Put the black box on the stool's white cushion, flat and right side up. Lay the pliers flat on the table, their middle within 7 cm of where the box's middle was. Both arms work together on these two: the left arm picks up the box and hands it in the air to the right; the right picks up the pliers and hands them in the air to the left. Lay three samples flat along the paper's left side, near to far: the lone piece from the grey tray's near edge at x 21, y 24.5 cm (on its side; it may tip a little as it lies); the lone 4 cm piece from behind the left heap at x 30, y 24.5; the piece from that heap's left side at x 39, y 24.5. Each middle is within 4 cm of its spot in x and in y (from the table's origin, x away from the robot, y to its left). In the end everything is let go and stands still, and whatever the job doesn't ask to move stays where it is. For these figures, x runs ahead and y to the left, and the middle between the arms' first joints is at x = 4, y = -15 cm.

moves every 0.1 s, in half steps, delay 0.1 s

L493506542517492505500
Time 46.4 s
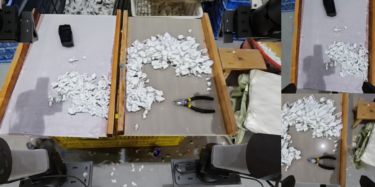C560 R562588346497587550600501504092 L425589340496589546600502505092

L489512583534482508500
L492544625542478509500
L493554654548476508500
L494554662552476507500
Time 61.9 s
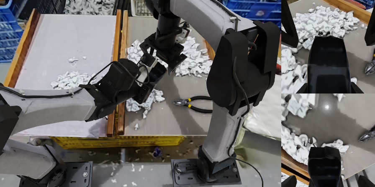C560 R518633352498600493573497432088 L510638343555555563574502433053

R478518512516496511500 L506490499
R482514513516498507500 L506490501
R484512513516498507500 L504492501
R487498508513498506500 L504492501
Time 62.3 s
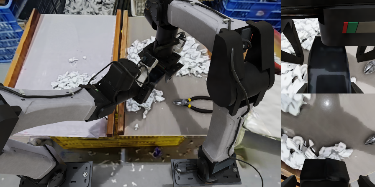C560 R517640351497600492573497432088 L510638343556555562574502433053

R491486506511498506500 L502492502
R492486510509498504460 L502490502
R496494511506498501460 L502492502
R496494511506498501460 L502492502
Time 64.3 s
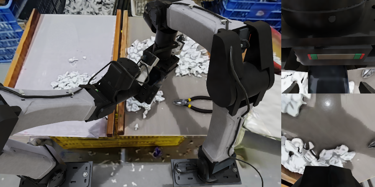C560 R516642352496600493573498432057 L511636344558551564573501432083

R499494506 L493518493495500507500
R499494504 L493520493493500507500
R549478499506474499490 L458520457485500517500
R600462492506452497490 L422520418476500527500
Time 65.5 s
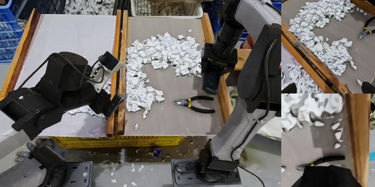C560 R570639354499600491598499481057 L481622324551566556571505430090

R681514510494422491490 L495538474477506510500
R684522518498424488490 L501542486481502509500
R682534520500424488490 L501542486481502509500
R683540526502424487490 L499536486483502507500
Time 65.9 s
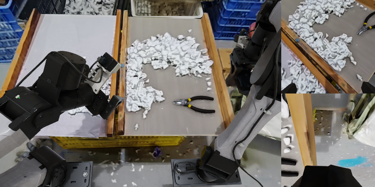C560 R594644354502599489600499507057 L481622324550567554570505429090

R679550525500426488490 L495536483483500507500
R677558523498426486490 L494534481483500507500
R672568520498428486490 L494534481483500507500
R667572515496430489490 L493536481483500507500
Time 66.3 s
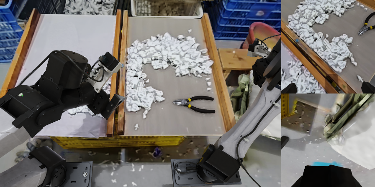C560 R621655355505599489593499536057 L481623325550567554570505429090

R663576513494432489490 L492536479483500507500
R662576509494434489490 L492536479483500507500
R647580502493438493490 L492536479481500507500
R633582492489444498490 L492534479483500507500
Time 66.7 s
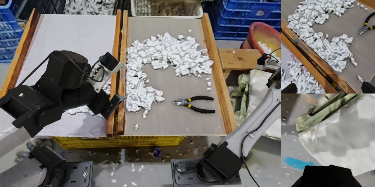C560 R647673356509599489577500564057 L481623325550567554570505429090

R612582502494458491490 L494534479483500507500
R589582508498472486490 L494534479483502507500
R540582499497484492490 L492534479483500507500
R521578502497492492490 L492534479483500507500
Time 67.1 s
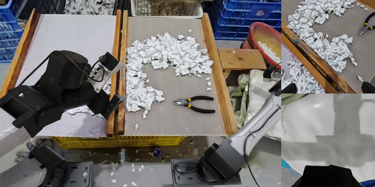C560 R660687355511599490568500574057 L482623325550567554570505429090

R513558504499496494490 L492534479483500507500
R511546502497498494490 L492534479483500507500
R508542501497498494490 L492534479483500507500
R508538501497498494490 L493534481483500507500
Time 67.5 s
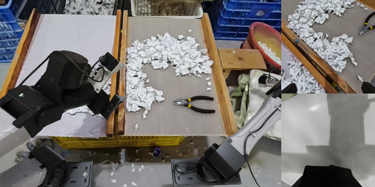C560 R660697354511599489567501575057 L481624325550568554570505429090

R511522502499498494490 L494530481483502507500
R508512501497498494490 L495526483485500507500
R498520500498498498536 L495522483487502506500
R488530502498498502536 L495520485489500504500
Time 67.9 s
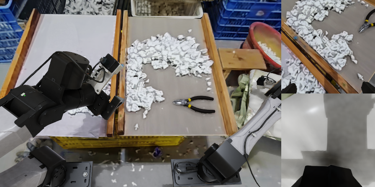C560 R660699355511599490567500575062 L481625324549569553570504429090

R488528502498498502529 L495518485489500504500
R490524502 L495518485489502504500
R492522503 L495518485489502504500
R492522501 L497518484489502504500
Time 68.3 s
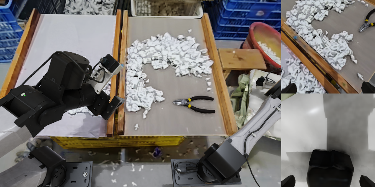C560 R660700354511599490567500575092 L481625324549569553570504429090

R492522501 L497518484489502504500
R492522501 L495518485489500504500
R492520503 L495518485489500504500
R492518503 L495518485489500504500
R492518503 L495518485489502504500
R492518503 L495518485489500504500
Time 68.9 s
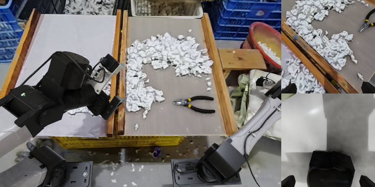C560 R660700354511599490567500575092 L481625324549570552570504429090

R492518503 L498516486491502504500
R492518503 L498514488491502504500
R492518503 L498512488492502503500
R494518501 L500512490492502501500
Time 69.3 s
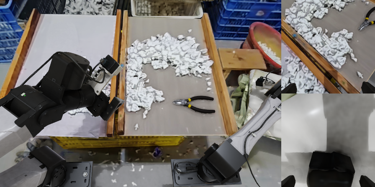C560 R660700355511599490566500575092 L481626324548571552570504429090

R496514501 L500510490492502501500
R500506498 L500510490492502501500
R502500500 L500510490492502501500
L500510490492502501500
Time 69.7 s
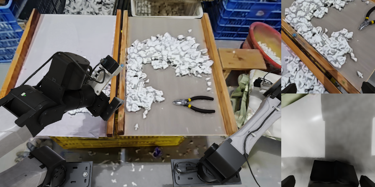C560 R659702355510599489566501575092 L481626324548571551570504429090

L500510490492502501500
L501508492494502501500
L501504494
L499502496
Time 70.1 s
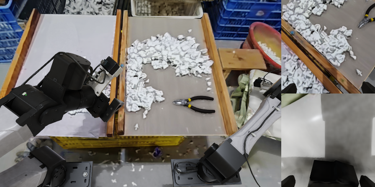C560 R659702355510599489566501575092 L481627323548573549570502428090

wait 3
R500430498
R497360496
R477316498502496500493
R462276503506492497494
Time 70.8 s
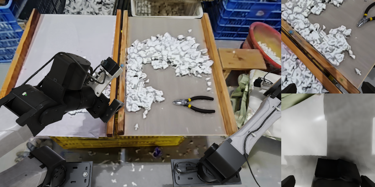C560 R658699354509599488566503575090 L481627322548573549569502428090

R428284507513482496492
R398316510517474495495
R369358495513470502493
R365378496515470503495
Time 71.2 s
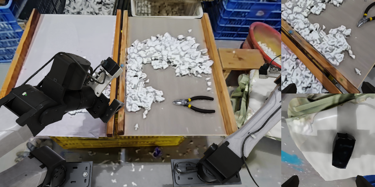C560 R642669352509599490558503581079 L481627322548573548569502428090

R358384481510472508493
R350380466506476513495
R347378464506478513493
R340384458505480515495
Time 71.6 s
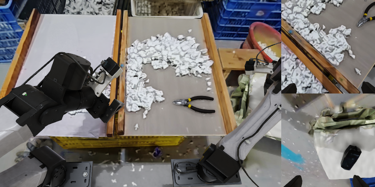C560 R623657349507599492547503588071 L481627322548573548569502428090

R333398453503482516493
R328412450503484516495
R326428446503486516492
R323440444503486516495
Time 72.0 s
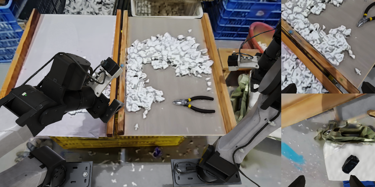C560 R599643345505600495534503594062 L481627322549573549569502428090

R325454442503488516493
R327466442501490514495
R329478443501490514492
R332486445502492514495
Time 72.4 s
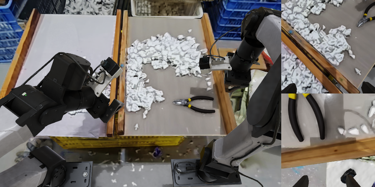C560 R572638340502600497520502598053 L481627322549573549569502428090

R347498460509492515493
R360506480515490516495
R411534494512498512500
R452558503510504508500
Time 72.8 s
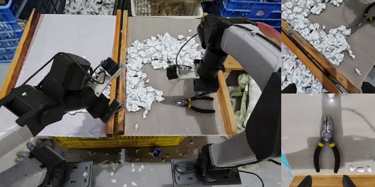C560 R547641334499600498506502600045 L481627322549573549569502428090

R484540499505508507500
R492514499503506506500
R501496506505504503500
R507494503504504501500
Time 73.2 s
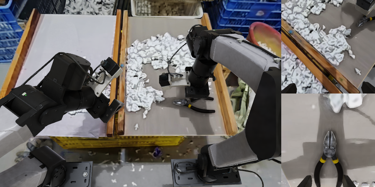C560 R544647333499600497506503600045 L481627322549573549569502428090

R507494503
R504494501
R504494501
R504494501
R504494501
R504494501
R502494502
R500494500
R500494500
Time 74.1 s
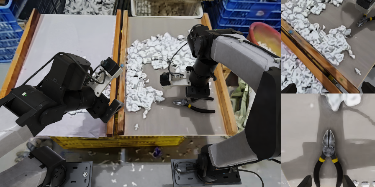C560 R545647333499600498508502600045 L481627322549573549569502428090

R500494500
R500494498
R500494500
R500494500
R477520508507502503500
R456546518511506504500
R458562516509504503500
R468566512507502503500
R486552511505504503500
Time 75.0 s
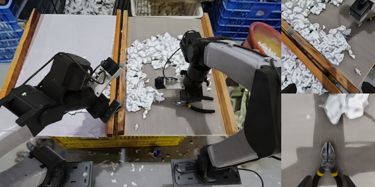C560 R541654334498600500507500600045 L481627322549573549569502428090

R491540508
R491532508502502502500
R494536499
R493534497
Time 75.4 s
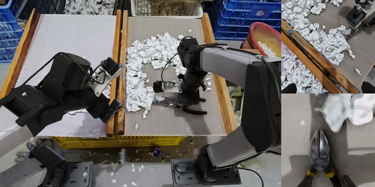C560 R541658334498600500508500600045 L481627322549573549569502428090

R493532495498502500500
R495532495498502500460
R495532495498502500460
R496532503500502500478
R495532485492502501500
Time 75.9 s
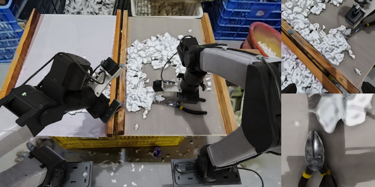C560 R541658335498600503508497600000 L481627322549573549569502428090

R495532483492502501500
R495532483492502501500
R497482474488502500500
R500432464484502499500
R499406472490502500500
R495388483496502503500
R494422489501502504500
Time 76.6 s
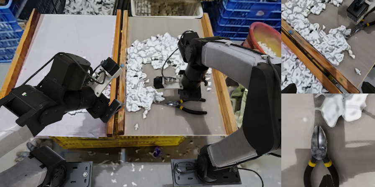C560 R541651335499600501508499600000 L481627322549573549569502428090

R494460487498500502500
R497500482492500501500
R501518482490500500500
R499518482490500500500
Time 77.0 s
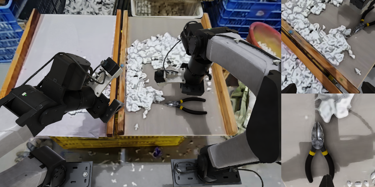C560 R541645336498600503508497600000 L481627322549573549569502428090

R499516484492500499500
R498508490
R497504492
R497504492
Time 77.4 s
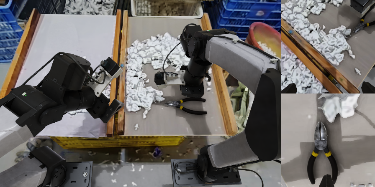C560 R541647334499600501508499600000 L481627322549573549569502428090

R497504492
R497504492
R497504492
R497504492
R497504494
R497502496
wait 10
R484490478496500501540
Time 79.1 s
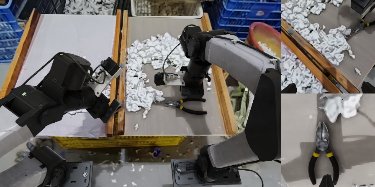C560 R541647334499600500509500600000 L481627322549573549569502428090

R470480459494500501540
R475482462494500501528
R491482473496500501505
R507490493500502500500
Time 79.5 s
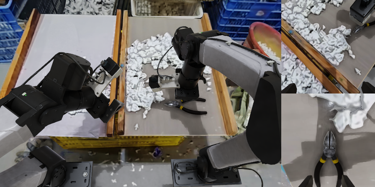C560 R536647331499600498506502600043 L481627322549573549569502428090

R509496504502502500500
R507496505
R507496503
R507496503
R507496503
R507496503
R507496503
R505496503
R505496503
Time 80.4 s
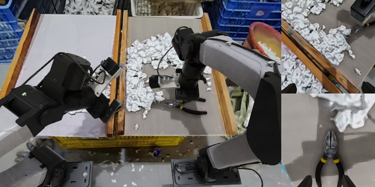C560 R537647331499600498507502600044 L481627322549573549569502428090

R503496504
R502496502
R500496502
R500496502
R502496502
R502496502
R502496502
R500496502
R500496502
R480522514507502503500
R458548524511504504500
R459562522509504504500
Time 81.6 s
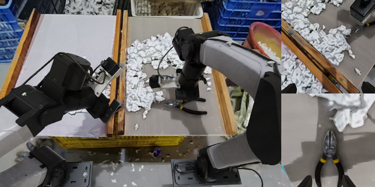C560 R536648331499600499508501600044 L481627322549573549569502428090

R467566518507502503500
R481550518507502503500
R487540517507502503500
R488532514505500503500
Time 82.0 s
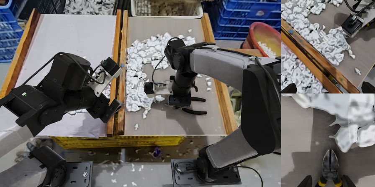C560 R533658331499600499508501600044 L481627322549573549569502428090

R489532508
R491522504
R492514503500500500500
R495506505
